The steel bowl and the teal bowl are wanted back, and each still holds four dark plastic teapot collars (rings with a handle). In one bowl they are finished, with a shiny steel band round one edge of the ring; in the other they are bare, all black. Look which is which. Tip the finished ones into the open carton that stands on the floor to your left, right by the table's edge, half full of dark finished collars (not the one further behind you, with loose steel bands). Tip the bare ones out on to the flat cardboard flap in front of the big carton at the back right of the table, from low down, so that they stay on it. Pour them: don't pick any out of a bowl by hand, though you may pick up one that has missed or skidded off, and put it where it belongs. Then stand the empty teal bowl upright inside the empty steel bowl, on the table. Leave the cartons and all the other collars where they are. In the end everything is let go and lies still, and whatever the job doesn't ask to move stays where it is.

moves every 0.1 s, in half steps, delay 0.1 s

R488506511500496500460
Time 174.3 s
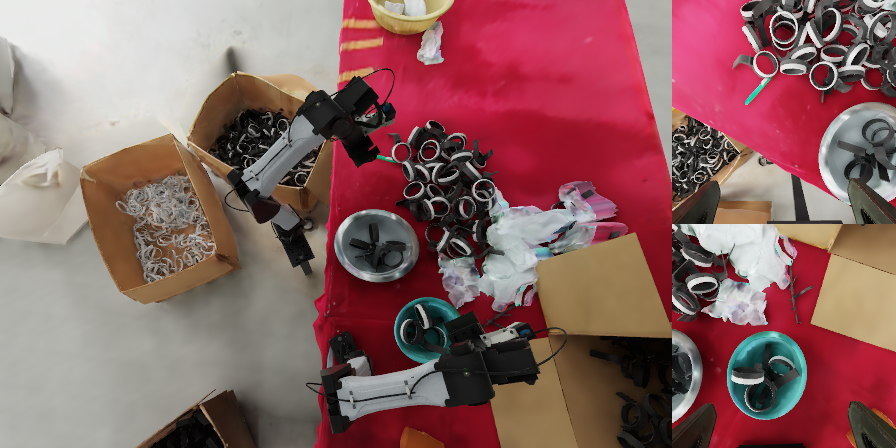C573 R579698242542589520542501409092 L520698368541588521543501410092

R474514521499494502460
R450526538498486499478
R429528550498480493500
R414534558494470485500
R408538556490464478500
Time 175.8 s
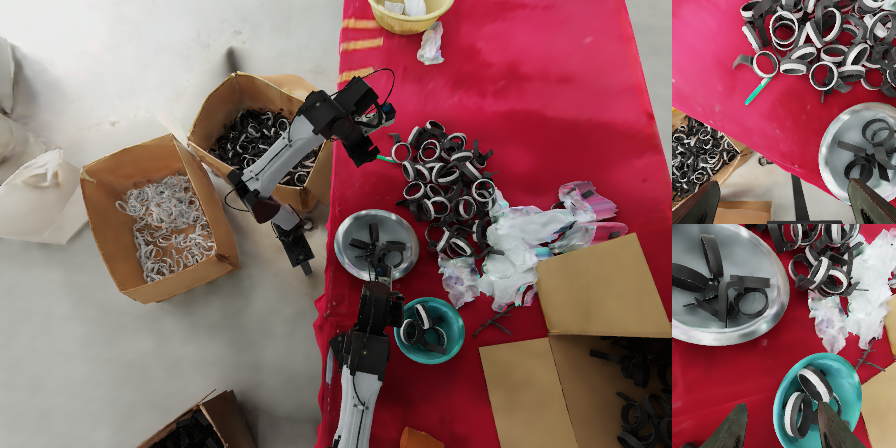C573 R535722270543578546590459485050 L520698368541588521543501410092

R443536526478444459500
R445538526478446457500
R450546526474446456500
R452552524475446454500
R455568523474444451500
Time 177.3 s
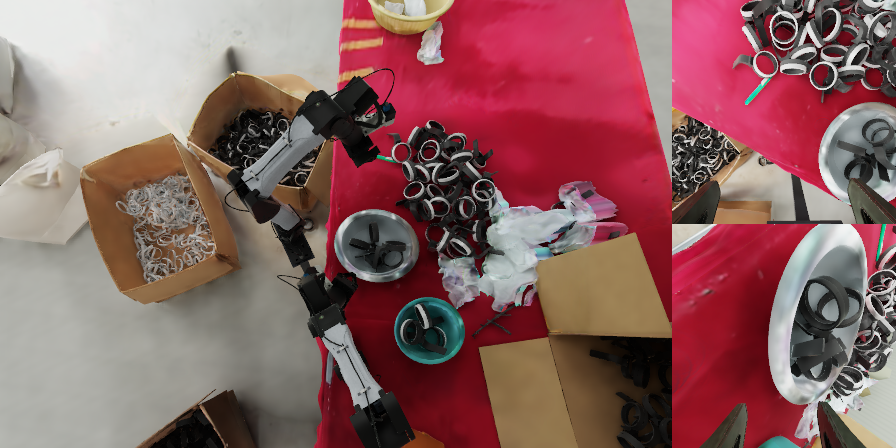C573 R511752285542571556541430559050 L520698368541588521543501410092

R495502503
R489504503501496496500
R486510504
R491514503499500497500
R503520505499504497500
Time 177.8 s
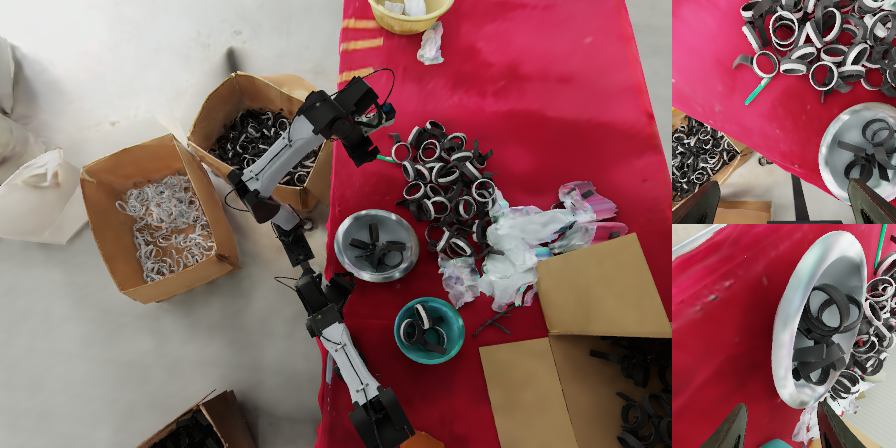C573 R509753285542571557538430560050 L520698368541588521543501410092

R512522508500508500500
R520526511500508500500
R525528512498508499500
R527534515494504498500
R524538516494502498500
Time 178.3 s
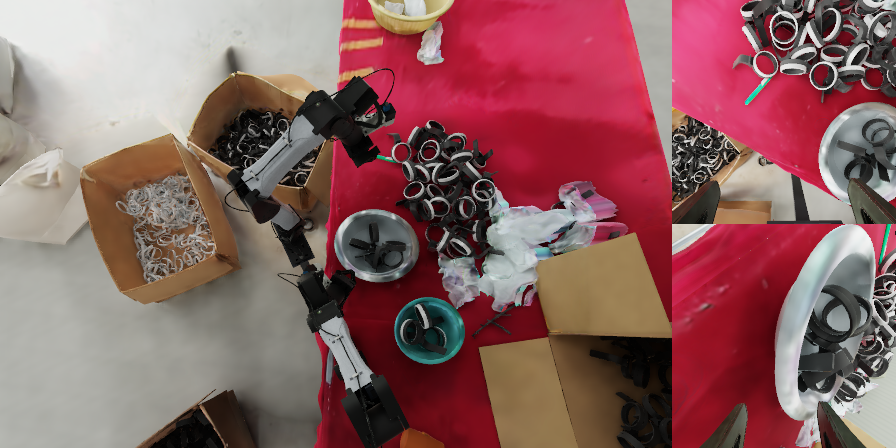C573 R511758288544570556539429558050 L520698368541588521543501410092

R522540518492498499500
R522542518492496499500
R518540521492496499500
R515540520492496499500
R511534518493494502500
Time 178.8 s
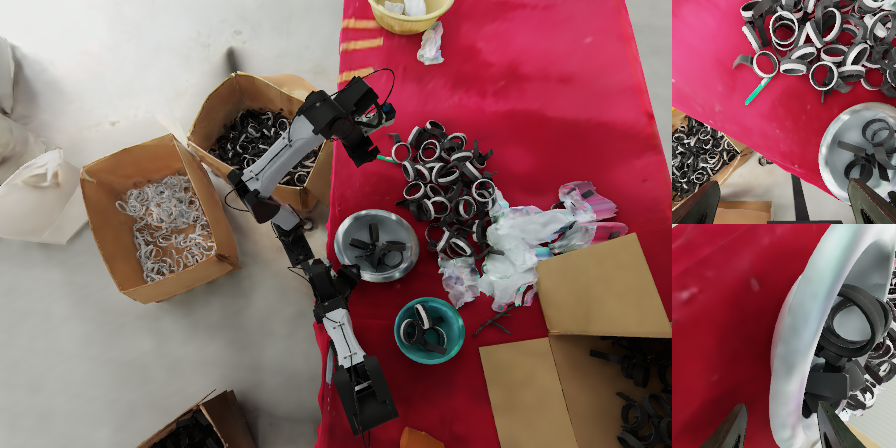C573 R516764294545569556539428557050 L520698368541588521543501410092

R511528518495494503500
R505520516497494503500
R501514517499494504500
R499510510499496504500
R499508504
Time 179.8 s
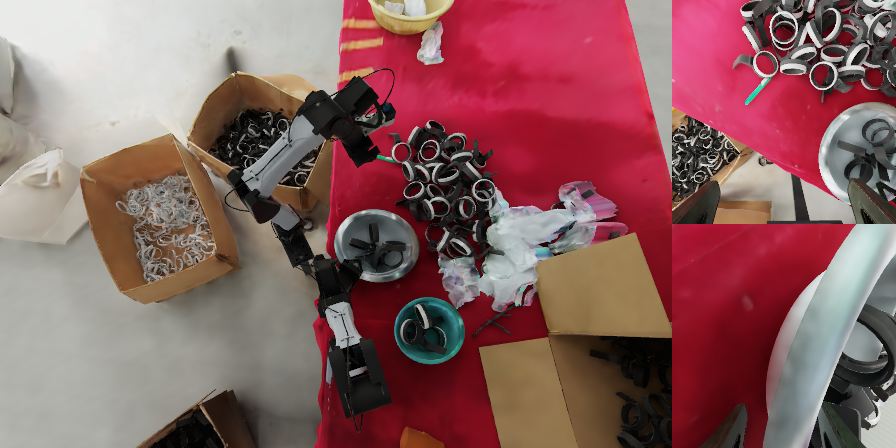C573 R517768298543570557538428558050 L520698368541588521543501410092

R500504500
hold
hold
hold
R502500501500500500460
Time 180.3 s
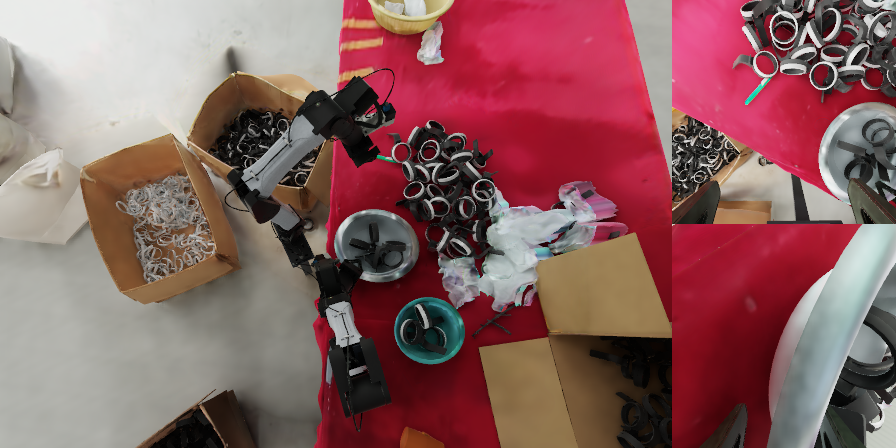C573 R517769298542570557539429559050 L520698368541588521543501410092

R502500501500500500460
R500500500500500500473
R501500498499498497480
R501500498499498497480
R501500498498500499480
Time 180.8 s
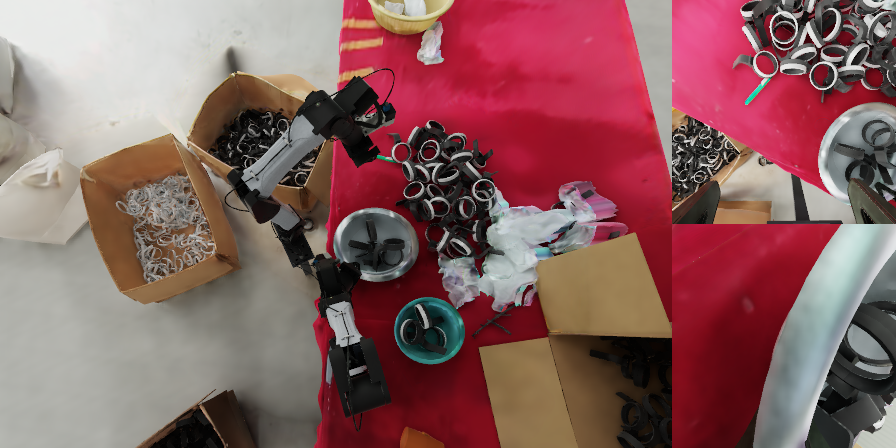C573 R517769298542570558539429558021 L520698368541588521543501410092

hold
hold
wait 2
R499490502502500501490 L500500500500500500460
R498478508506500502490 L500500500500500500460
R496456513508500502490 L500500500500500500472
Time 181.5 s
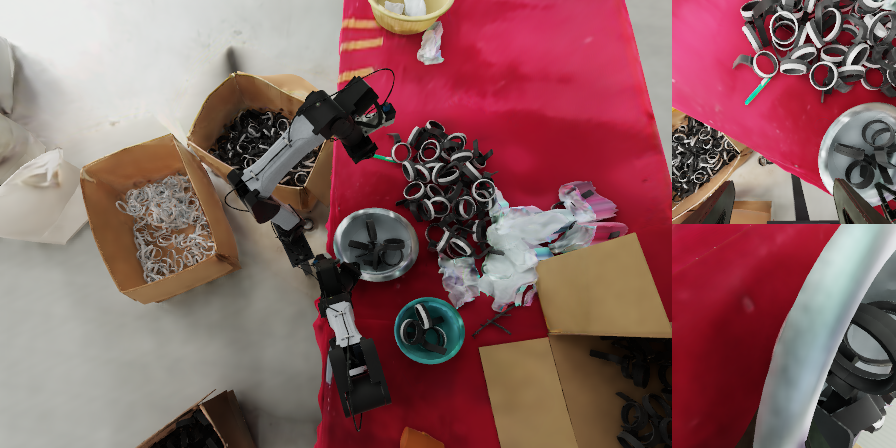C573 R517768298542571557539429559021 L520698368541588521543501410062

R494436519512500502490 L500500500500500500490
R488400525520500504490 L500500500500500500495
R483366532528500505490
R480328536536500505490
R474306534540502507490
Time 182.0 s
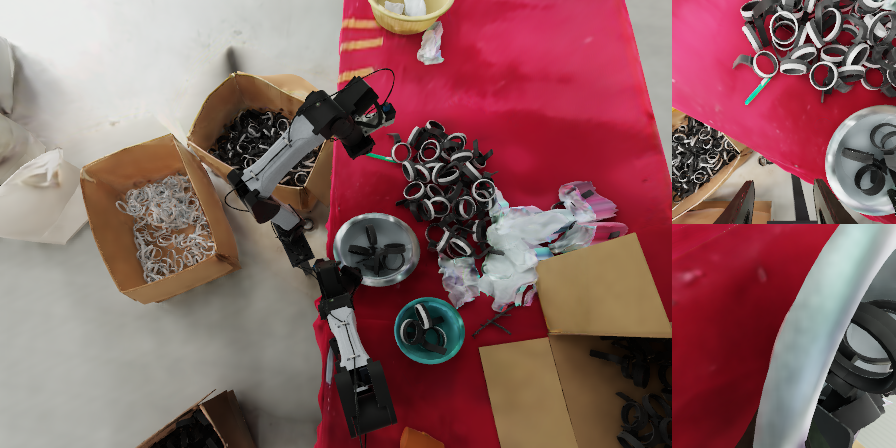C573 R517761293540575553538434565021 L520698368541588521543501410044

R500316506534508505490 L509506486499504502500
R529334482530516504490 L515514473497506501500
R576356453529528501490 L532528447494512504500
R611368437530538499490 L546540429492514506500
R632388423525550495490 L566548414484516510500
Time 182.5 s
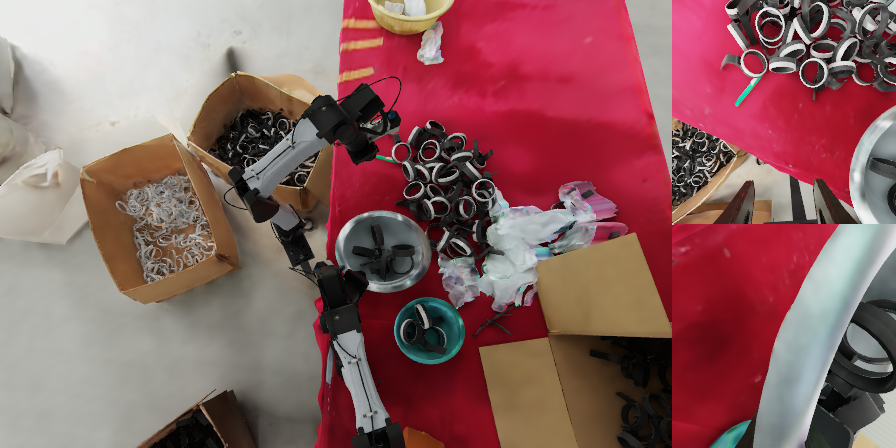C573 R522738284542574553542433561021 L524701362541589516537500407044

R634406420517554493490 L577556412477514512500
R628428418511558491490 L587566408467518519500
R625438415509560490490 L587570400459524522500
R620444417509558490490 L589562382451532520500
R619446419509556490490 L590548365448538517500
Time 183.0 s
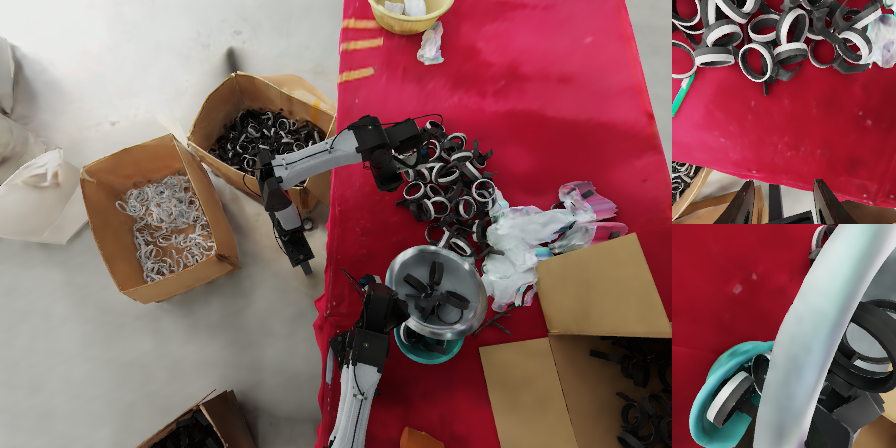C573 R548732262560575528565434538021 L541715344530595495522488403044

R619450425508550490490 L590542355447540514500
R622450430508548488490 L590546348445542514500
R629458433506546489490 L586548345446542512500
R634464432503546490490 L585550343448544510500
R643474423504544489490 L581546341452544505500
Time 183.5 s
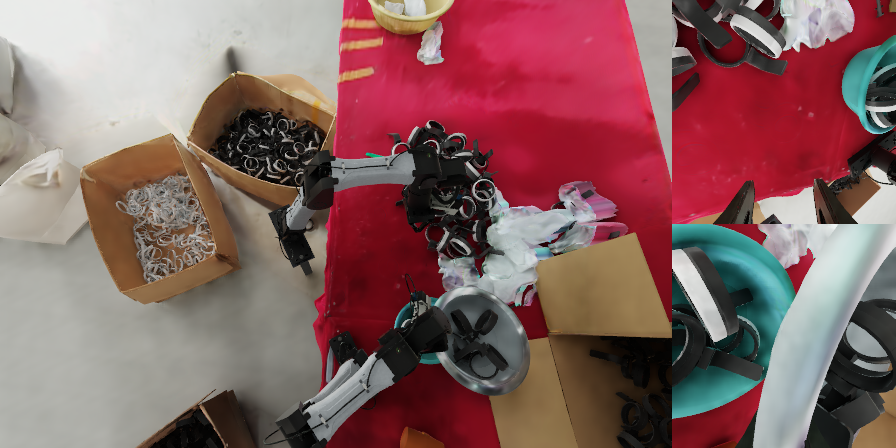C573 R572733242564577499577437508021 L560729317510591460501460408044

R648482414504542487490 L579546341453542502500
R648492407505530485490 L564538355460534500500
R647506409505518485490 L551532369465526499500
R641530424504502487490 L535516400473516500500
R634550438504490489490 L525506424479508499500
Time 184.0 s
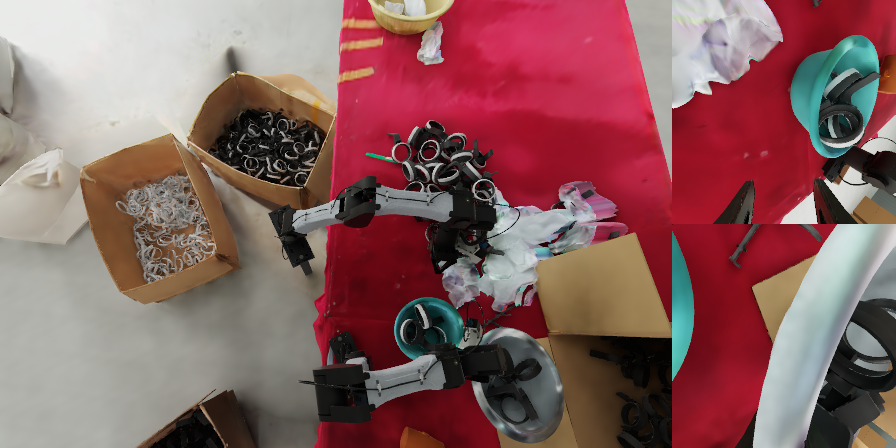C573 R598744221558579481578439485021 L574742289495580441484441421044

R616554462504484487490 L515498454485502499500
R602550479503480484490 L509494471489498503500
R593514492502482473490 L508492482491498501500
R585492498500484468490 L507494484494500500500
R560474503500490473490 L505498485493500502500
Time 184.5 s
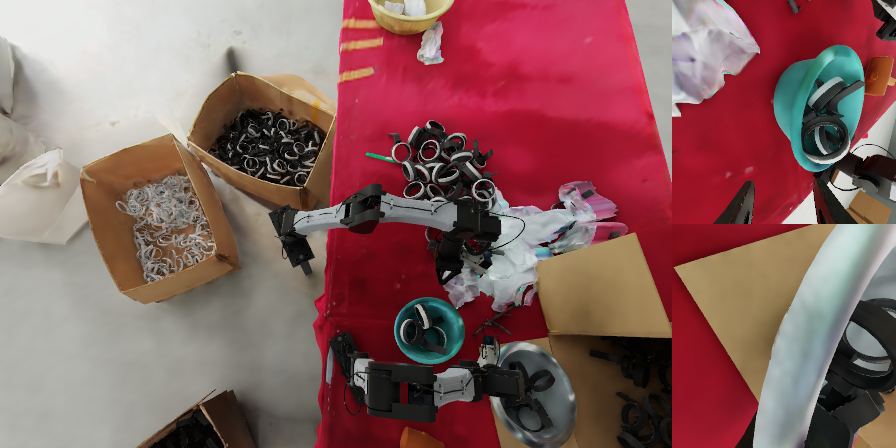C573 R616761213561578486577437489021 L576742283494578437483437424044

R537472502500494481490 L502500486493500502500
R523472501500498487490 L500500487
R523470499501498485490 L499498491
R523470499501500485490 L500500494
R523472499502500486490
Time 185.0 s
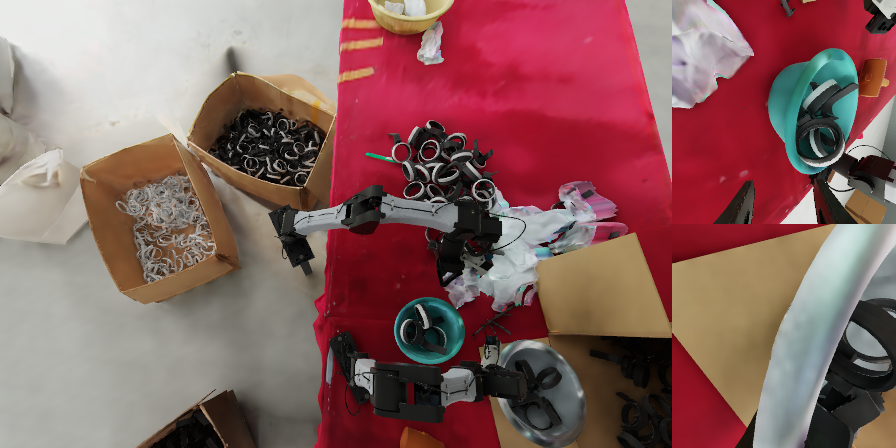C573 R619761213566575488574433491021 L577742282493576435483435426044

R518476497501500490490
R513480498501500492490
R511482499500500494490
R511484499
R508486501
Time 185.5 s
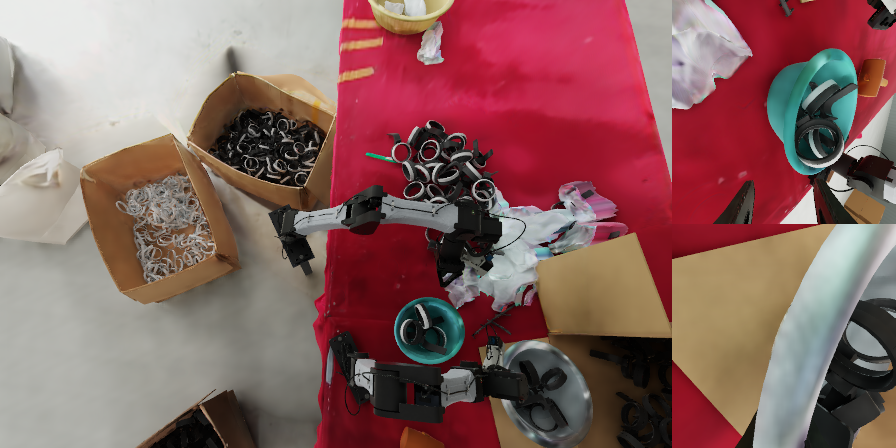C573 R621760213568572488572431491021 L577742281493575435484435426044

R508486501
R508486501
R506486500
R506486500
R506488500
R506490500
R503492499
R502494501
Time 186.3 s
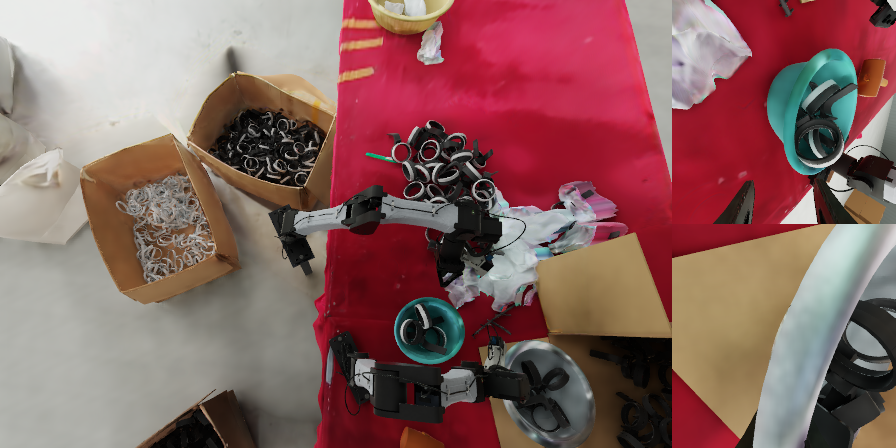C573 R622759213569572488571430491021 L577742281493575435483435426044

hold
R500496500
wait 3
L497496497
L496494494501502498500
L489496488502502501500
L483500482
L480512477501502504500
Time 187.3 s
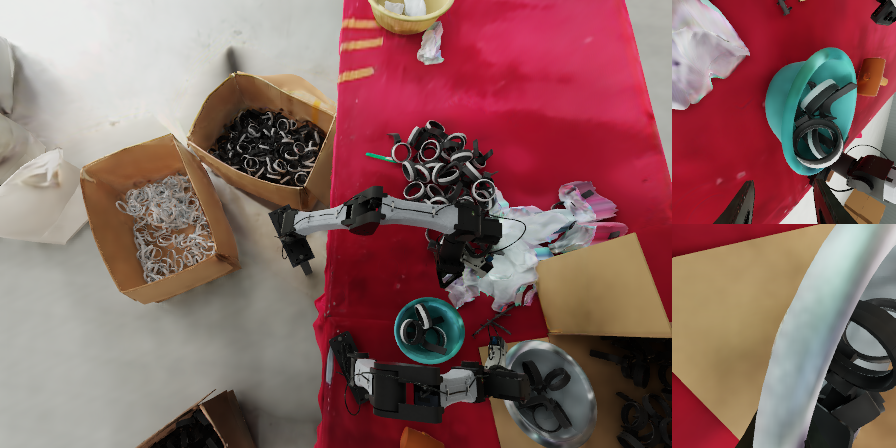C573 R622758213569571488571430491021 L577742280493575435483435426044

L473522474502502507500
L476524469
L478528465
L479522462
L481516462
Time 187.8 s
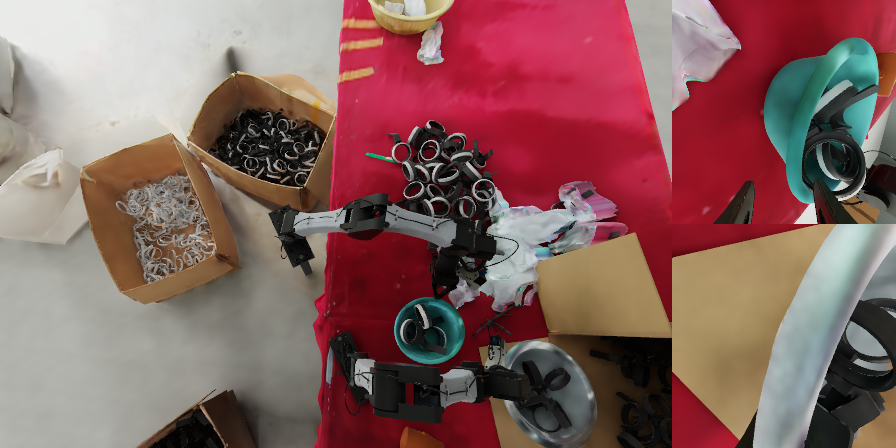C573 R622758213569571488571430491021 L575753273489575435483434426043

L486512466
L489510469
L497502478501496496500
L501500485502494494500
L497498497503494497500
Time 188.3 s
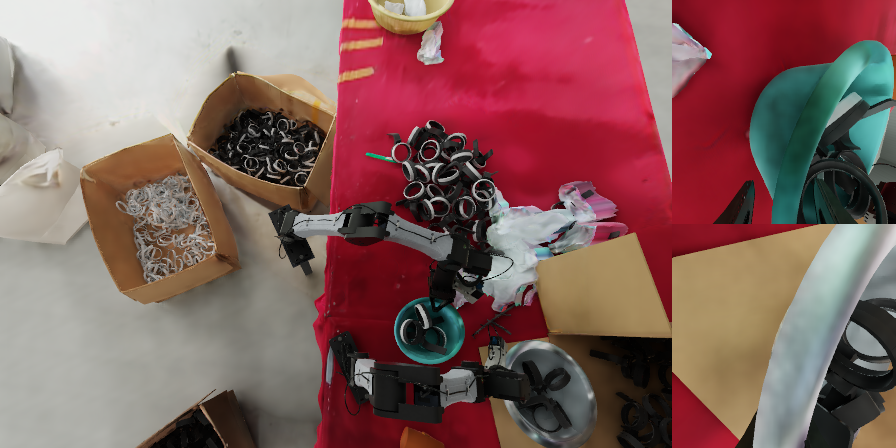C573 R622758213569571488571430491021 L575759265491575434482434427043

L492492504
L494486506
L494482506
L494482506
L494482506
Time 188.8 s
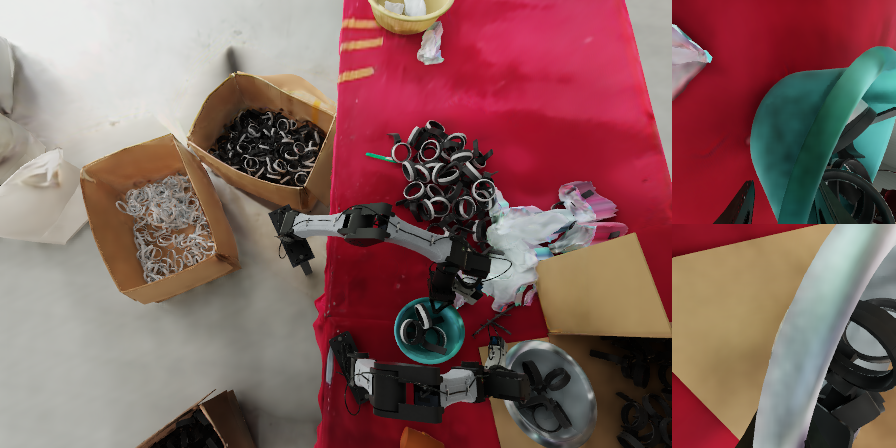C573 R622758213569571488571430491021 L575761264492575435484434426043

L496482505
L499482502
L500490500
hold
L498504499
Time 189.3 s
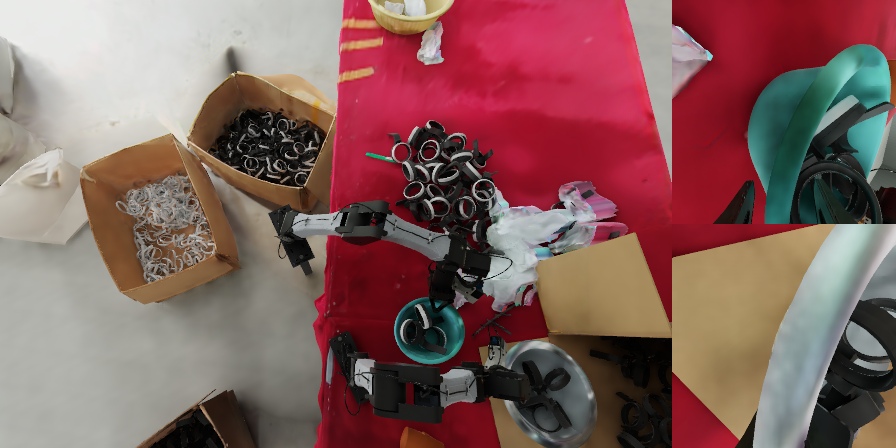C573 R622758213569571488571430491021 L574758265494576435483435426043

L497504501
hold
hold
hold
hold
L500498500500500500460
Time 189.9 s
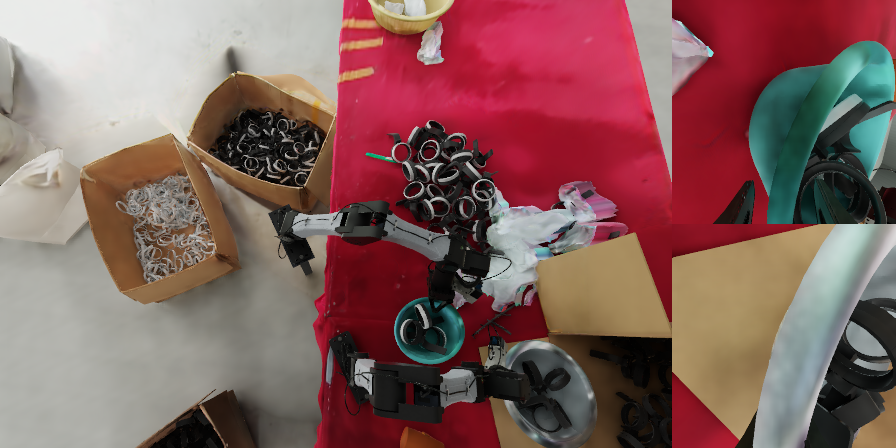C573 R622758213569571488571430491021 L574758265493576436483435426043

L500498500500500500460
L501498498498500499481
L500492494494502500487
L500492494493502502487
L500492494494502500487
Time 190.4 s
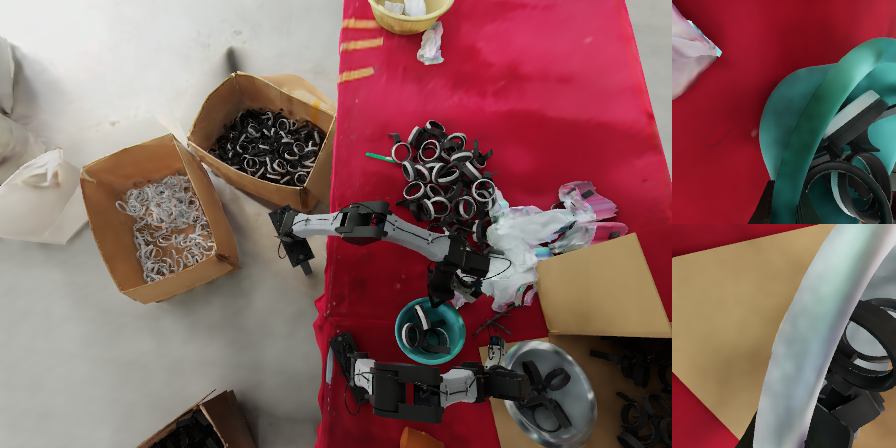C573 R622758213569571488571430491021 L574759266494578437483437424014

L500492494494502500490
L500492494494502500490
L500492494494502500490
L500492494
L501494496
L501496498
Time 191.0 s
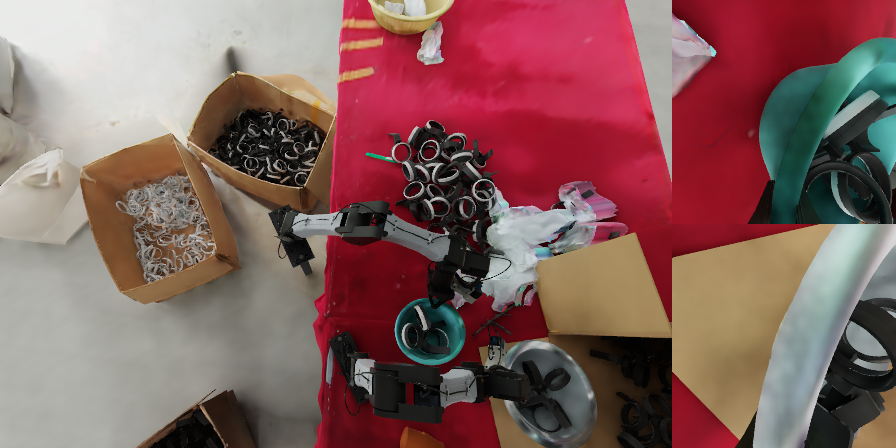C573 R622758213569571488571430491021 L574759265493577436482436425014

hold
hold
hold
hold
R504492499504502499490 L506488500
R509486499507502498490 L509478499499500497490
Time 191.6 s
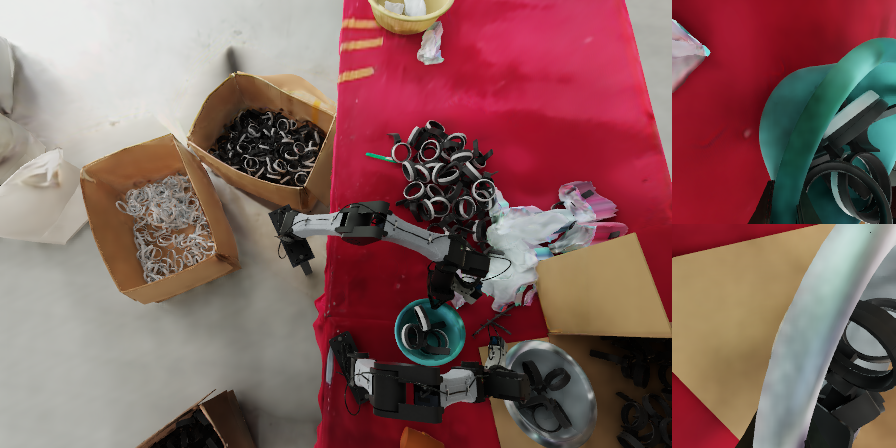C573 R622758213569571488571430491021 L573758265492576435483435426014

R517472499516506497490 L513462498498500493490
R528458499525508495490 L513456498498500493490
R537446497539514496490 L503430511500498494490
R537442495547516497490 L498404525499496491490
R535448497558518498490 L476398555499490496490
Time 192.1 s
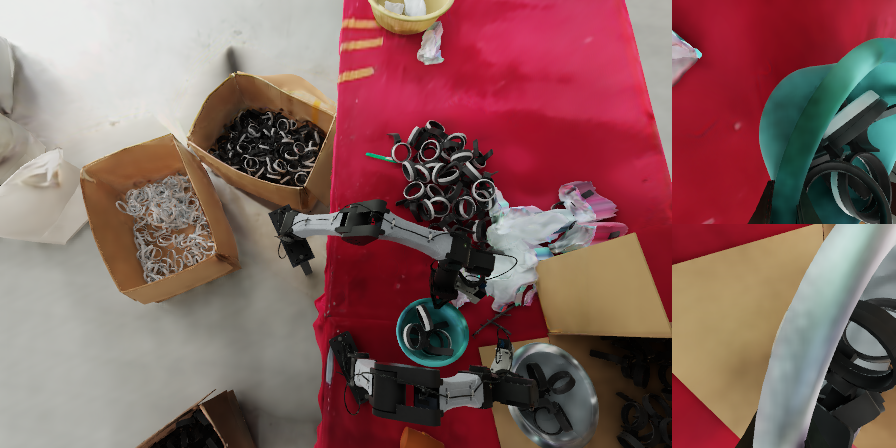C573 R624754212567574493572433481021 L573752265492576436483435426014

R530456497565518502490 L464388585500486494490
R526464498568516505490 L446396621500476494490
R526472498568514505490 L428418643501472498490
R525484500565512507490 L421448653502464501490
R520494502564510510490 L423464652502460501490
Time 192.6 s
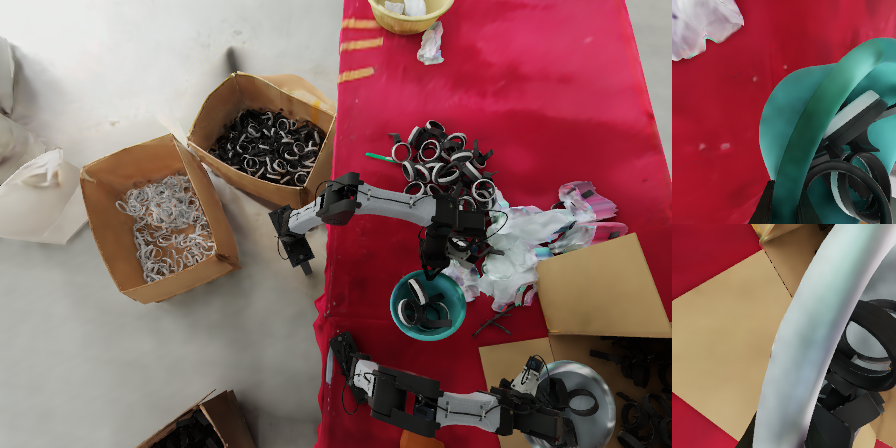C573 R628743208567573510567445450021 L564733286501576435494435424014

R516498503560506509490 L424472648501452498490
R517496499556506508490 L426476644501448496490
R516494497553504507490 L415490632502442501490
R516494495549502505490 L406504621501436504490
R515494492547502503490 L401520611500430506490
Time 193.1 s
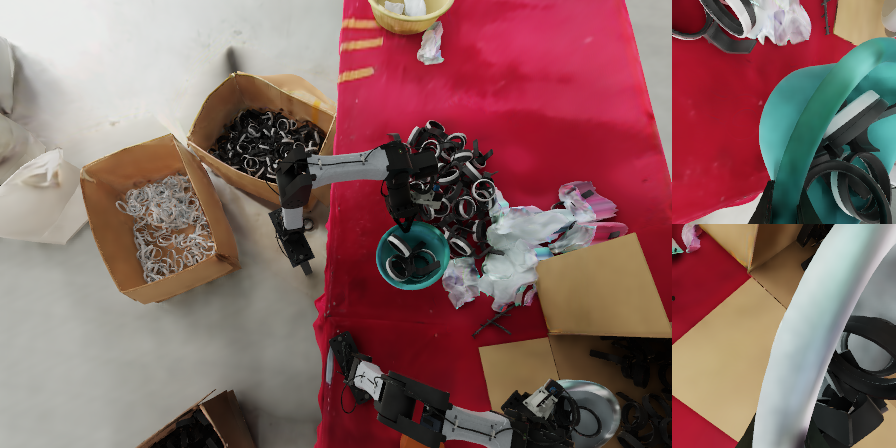C573 R629740204566570526563466430021 L547726318527575440519435427014

R514496490547502503490 L401528609500426506490
R512496489547502503490 L402536607500422506490
R512494489547500503490 L400540606498422508490
R511492491547500503490 L396546605497422510490
R509492490547498503490 L395550602497422510490
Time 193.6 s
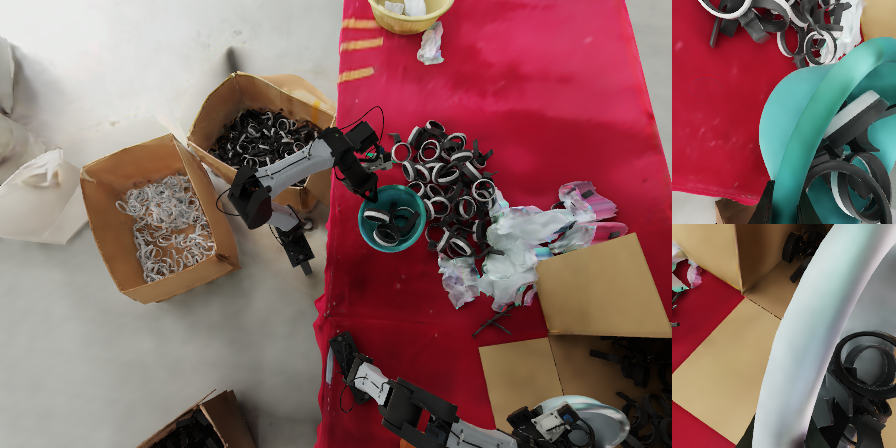C573 R630737199568564535559481421021 L529728339553574459549434443014

R508490494548498501490 L391554595497426510490
R506492496548498501490 L391554589495428509490
R504492499550498502490 L389556582493432508490
R504492499550498502490 L388558573493436508490
R502494501551498500490 L388558566494440506490
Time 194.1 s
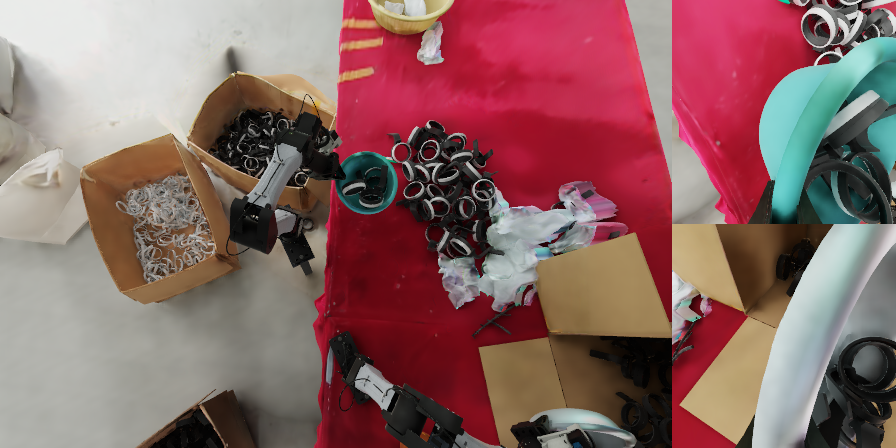C573 R631733195570555544554499416021 L506734361566575492572434480014

R501494503549498499490 L389558563492442504490
R496498507551498500490 L390560561493444502490
R490508511552496502490 L392564561493444502490
R484520518554496507490 L393566558490442499490
R476530522556496510490 L395566556488442498490
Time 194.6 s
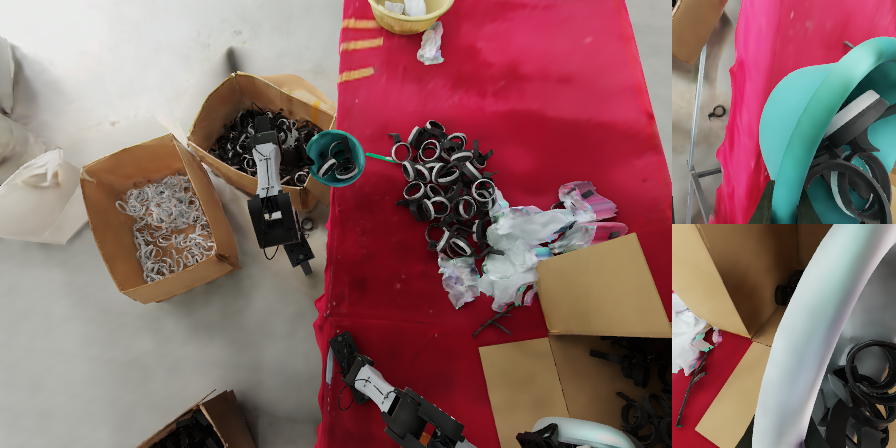C573 R632727192576541551550514415021 L478744379560576526574435518014

R477530524554494509490 L396570554486438498490
R475524524551494510490 L396572554483434494490
R475518524549494510490 L395576552481430494490
R476516522546496509490 L395580552477428493490
R474516523545496510490 L393582551476426490490
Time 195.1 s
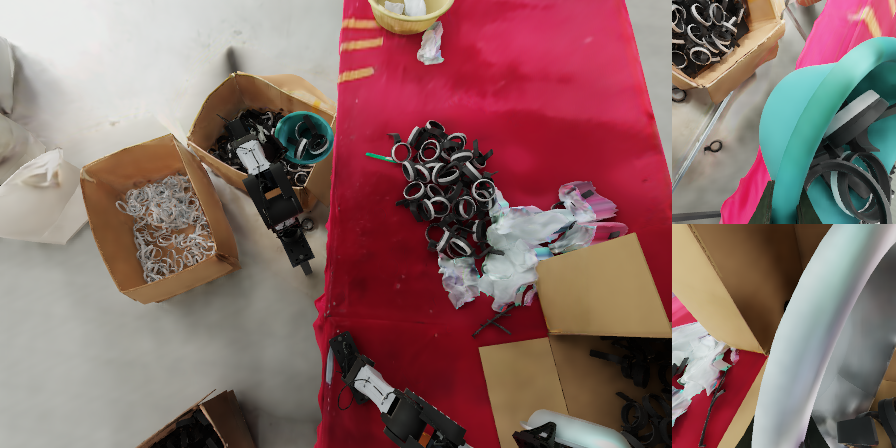C573 R631728192578527556549530418021 L455752397544574551561433543014

R472512522544496512490 L388584552476422490490
R472504522541494511490 L379584555478418491490
R470500526538494512490 L371580561479416493490
R470492534535494509490 L355576570483416494490
R469486543533494509490 L338564584487416500490
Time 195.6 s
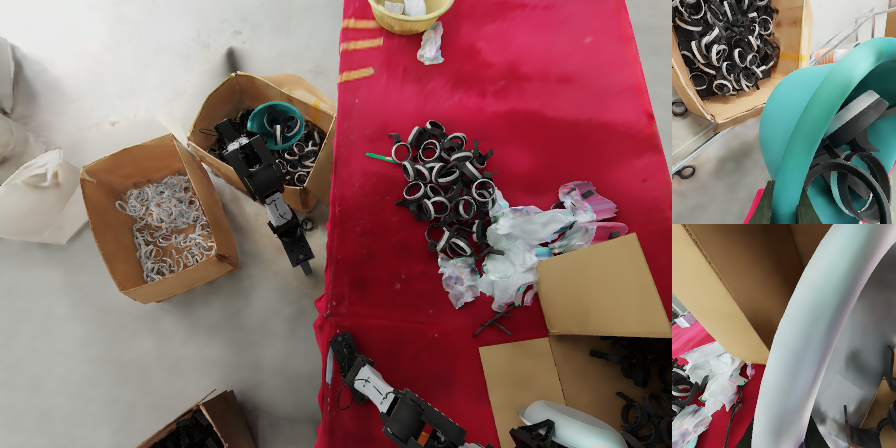C573 R630726194579516559548542423021 L433766411522575562533434567014

R471468551530492510490 L323558590492418504490
R473454558530492510490 L315556589494422504490
R480446561525492508490 L313558584496430505490
R485448558522494509490 L312556580498436508490
R490472543519496513490 L328550570499448510490
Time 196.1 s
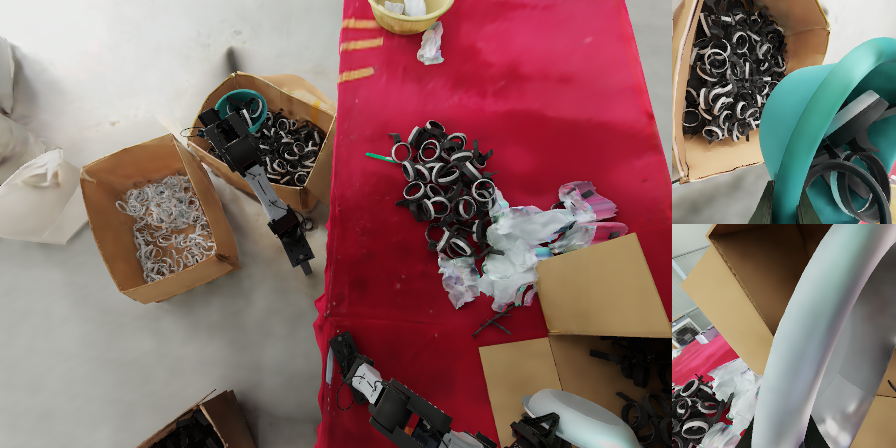C573 R626713202579506561551548429021 L403778432497575566503435576014

R494492530517500514490 L341544562499456510490
R499516516514502515490 L370542544496468507490
R501528509513502517490 L391544530492474506490
R502534507511502516490 L427532510492480506490
R502534507508500513490 L451520501493484508490
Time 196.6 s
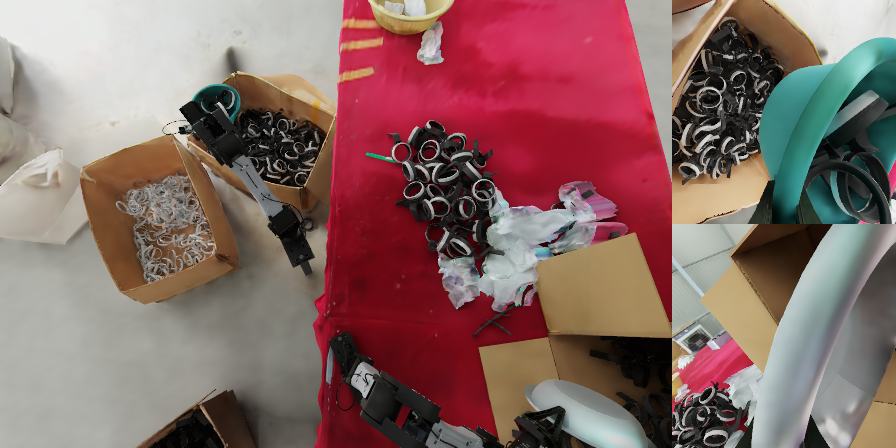C573 R625706206579504562551552432021 L380786444487576564490435575014

R501532509507500511490 L466510495495486509490
R501532509507500511490 L465506497496486511490
R501532509507500511490 L467508498496486511490
R500526506506500508490 L468508496497486510490
R501520504504500506490 L470508494495488509490
